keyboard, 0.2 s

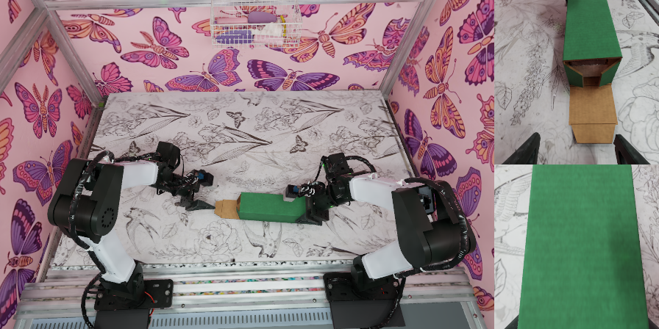R 156 847 383, -59 81 6, 7 -2 100, 67. L -106 825 420, 82 58 -2, -9 9 -99, 68. Camera 877, 0 84 54, 100 0 0

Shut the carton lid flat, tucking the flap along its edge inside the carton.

R> x4
